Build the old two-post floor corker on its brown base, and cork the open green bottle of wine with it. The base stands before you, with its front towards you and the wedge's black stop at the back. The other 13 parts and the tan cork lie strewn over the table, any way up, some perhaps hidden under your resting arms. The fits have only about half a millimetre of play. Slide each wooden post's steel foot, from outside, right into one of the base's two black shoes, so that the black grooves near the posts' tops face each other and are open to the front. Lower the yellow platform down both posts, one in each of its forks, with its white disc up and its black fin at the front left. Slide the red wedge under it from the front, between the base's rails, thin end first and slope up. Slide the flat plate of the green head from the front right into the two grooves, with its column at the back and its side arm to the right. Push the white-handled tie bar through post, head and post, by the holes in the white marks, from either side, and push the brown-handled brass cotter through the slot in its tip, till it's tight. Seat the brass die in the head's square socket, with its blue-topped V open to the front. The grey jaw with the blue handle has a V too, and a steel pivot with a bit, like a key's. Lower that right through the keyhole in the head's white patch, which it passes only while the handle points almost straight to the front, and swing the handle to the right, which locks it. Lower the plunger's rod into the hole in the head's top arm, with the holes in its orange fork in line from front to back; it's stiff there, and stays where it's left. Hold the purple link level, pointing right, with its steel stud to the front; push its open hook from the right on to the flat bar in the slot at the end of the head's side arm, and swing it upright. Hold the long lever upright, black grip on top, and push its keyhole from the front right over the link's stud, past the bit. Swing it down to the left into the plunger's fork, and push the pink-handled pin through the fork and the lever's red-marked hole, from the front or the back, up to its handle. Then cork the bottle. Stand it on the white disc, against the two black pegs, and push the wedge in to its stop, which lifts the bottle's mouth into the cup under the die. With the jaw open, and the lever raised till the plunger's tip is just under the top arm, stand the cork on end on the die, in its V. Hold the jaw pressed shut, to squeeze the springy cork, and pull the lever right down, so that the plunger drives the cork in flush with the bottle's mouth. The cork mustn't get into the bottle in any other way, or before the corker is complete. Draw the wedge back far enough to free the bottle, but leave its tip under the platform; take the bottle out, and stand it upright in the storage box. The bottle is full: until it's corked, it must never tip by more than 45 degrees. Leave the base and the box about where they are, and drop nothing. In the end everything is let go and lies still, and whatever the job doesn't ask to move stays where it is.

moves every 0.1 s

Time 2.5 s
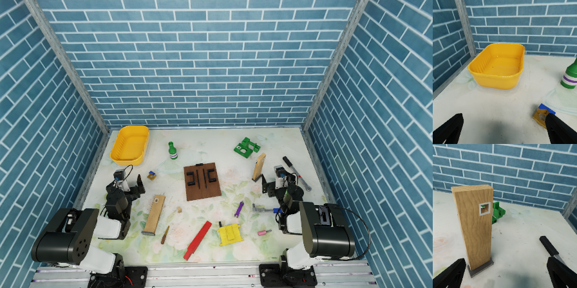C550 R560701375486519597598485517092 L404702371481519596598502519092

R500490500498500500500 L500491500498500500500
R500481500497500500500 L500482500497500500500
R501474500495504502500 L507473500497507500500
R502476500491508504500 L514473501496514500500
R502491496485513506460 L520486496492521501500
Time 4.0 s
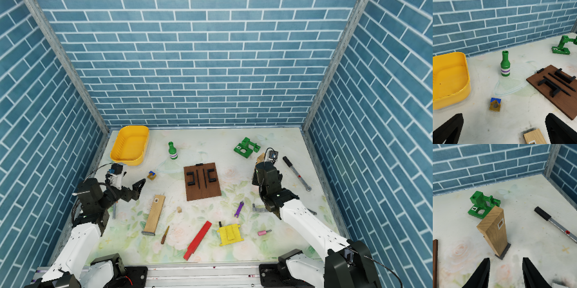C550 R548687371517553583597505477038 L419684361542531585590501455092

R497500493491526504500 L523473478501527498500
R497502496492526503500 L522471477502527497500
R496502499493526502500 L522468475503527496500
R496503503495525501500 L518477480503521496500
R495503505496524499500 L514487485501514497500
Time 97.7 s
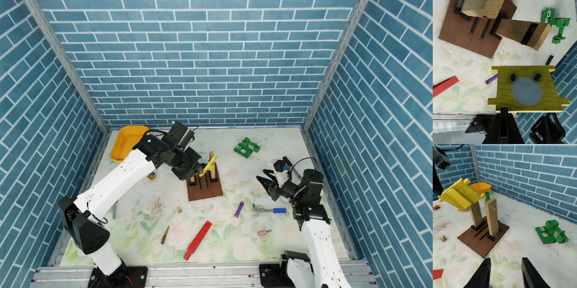C550 R539673355432526569571498571036 L485667357546585525563449558008

R497504498496498502500 L496491526523504515493
R498504498497499502500 L497490528524503515493
R499502499 L497490529525503516493
L498490531526502516493
L499488532528502516493
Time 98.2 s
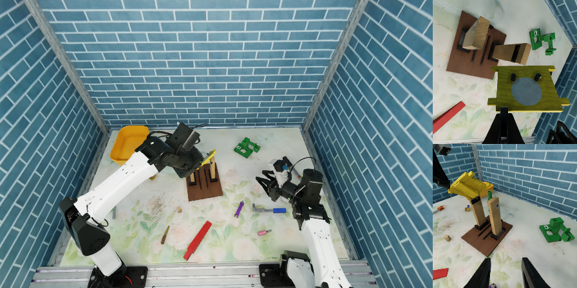C550 R538673355431527567570502571036 L483664362532584544575449542008

L499487533529501515493
L498488532529500516493
L496489530529499517493
L494486527530498516493
L492484525531497516493
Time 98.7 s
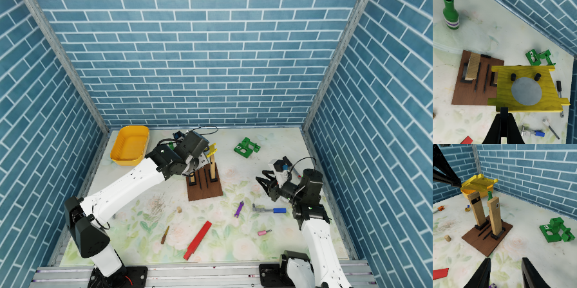C550 R538673355431527567570502571036 L482666368517575564586457527008

L490482522531496515493
L490479520531495515493
L490482516528495514493
L491485512526495513493
L491493509521495510493
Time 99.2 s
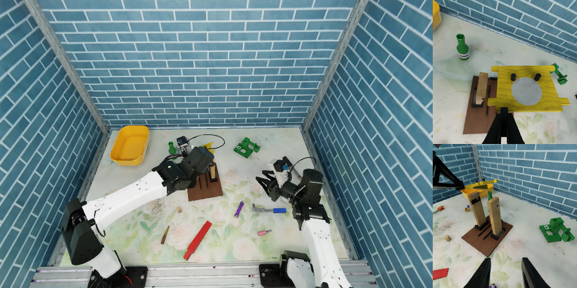C550 R538673355431527567570502571036 L479670370503559580594471518008

L493497507518495507493
L495496507515496504493
L497494507512496501493
L498491507510497499493
L499490507509497498493
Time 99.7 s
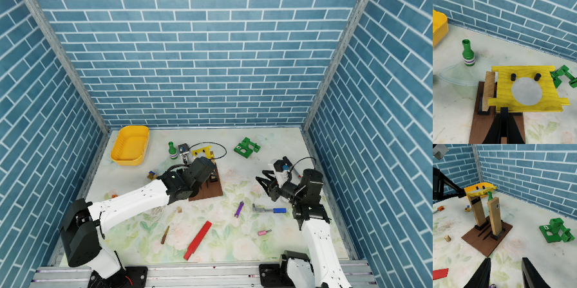C550 R538673355431527567570502571036 L478675370498553585596476517008

L499492506508498499493
L499493505507498499493
L499494505507498499493
L499495505506498499493
L498495504506498500493
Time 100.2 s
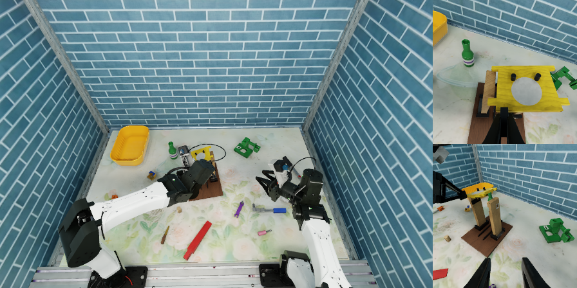C550 R538673355431527567570502571036 L478677370498551586595475517008

L499494504505498500493
L498494503504498501493
L498494503503499501493
L498494503503499501493
L498494503503499501493
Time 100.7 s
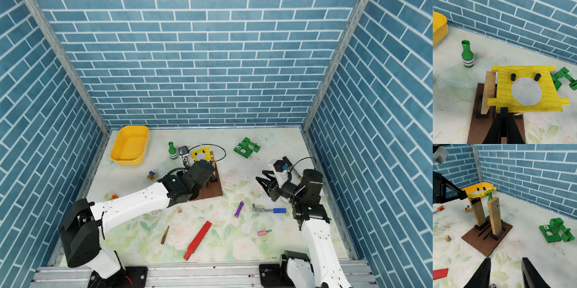C550 R538673355431527567570502571036 L478677370498550587595475517008

L499494503503498500493
L499494503503498500493
L499495502503499499493
L500496502
L501498501
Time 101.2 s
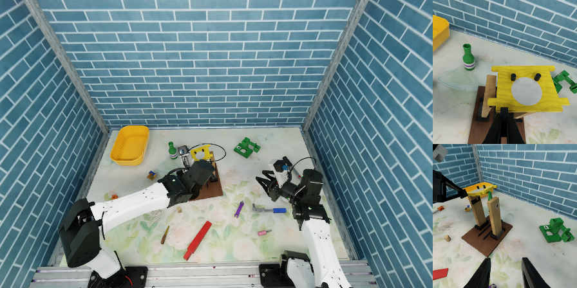C550 R538673355431527567570502571036 L477676371497548588595475517008

L500498500
hold
hold
hold
hold
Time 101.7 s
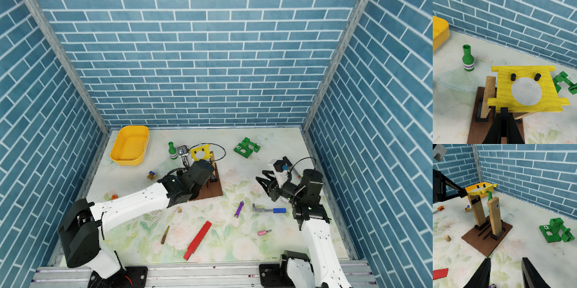C550 R538673355431527567570502571036 L477676371497547588595474517008

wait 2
L501502500
L502503500
L502504499
L503506499
L503506499
L503504499
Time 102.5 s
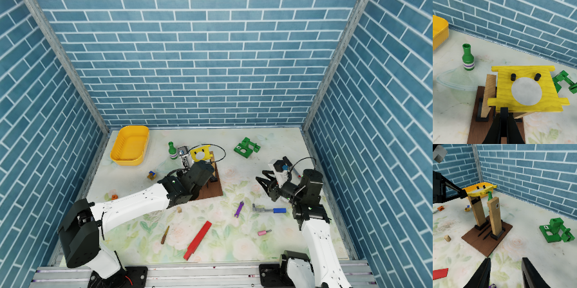C550 R538673355431527567570502571036 L477676371497547588595474517008

L502503500
L502503500
L501503500
L501503500
L501503500
L501503500
L501503500
L501503500
L501503500
L500503501
L500503501
L500504501
L500505501
L500505501
L499503501
hold
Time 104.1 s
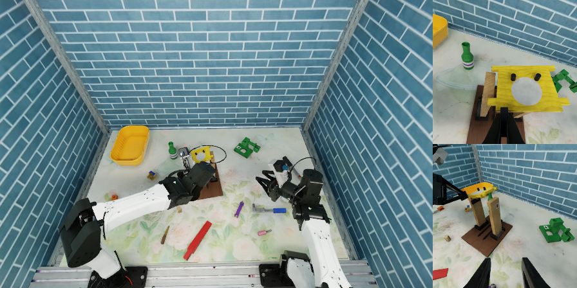C550 R538673355431527567570502571036 L478678371497547588595475517008

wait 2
L500501501
L500502501
L500504501
L500505501
L501506501
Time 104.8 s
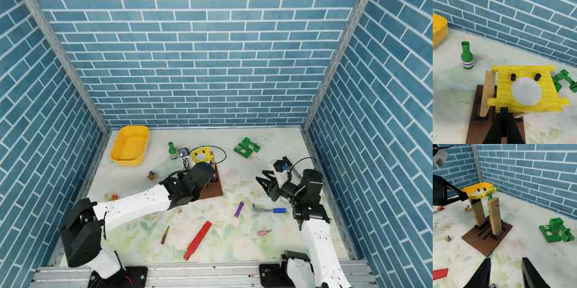C550 R538673355431527567570502571036 L478678371497547588595474517008

L501506501
L501506500
L500506500
L499506501
L499506501
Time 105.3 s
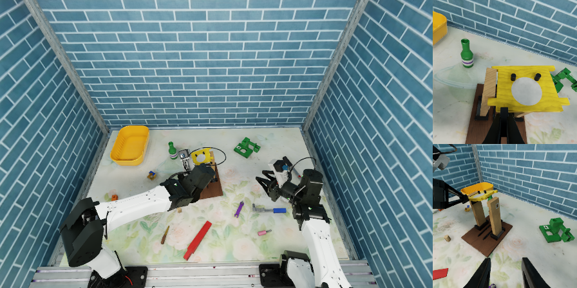C550 R538673355431527567570502571036 L478681370497547588595474517008

L499505501
L498505501
L498506501
L498507501
L498505501
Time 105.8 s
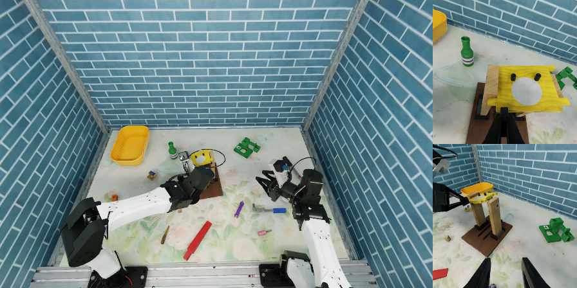C550 R538673355431527567570502571036 L477683370498547588595474517008

L499503502
L499501502
L499501502
L499501502
L499501502
hold
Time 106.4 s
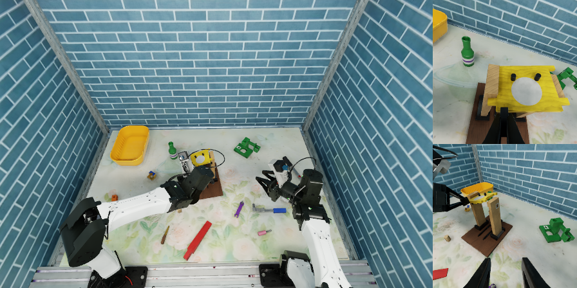C550 R538673355431527567570502571036 L477683371497547588595474517008

hold
hold
hold
hold
hold
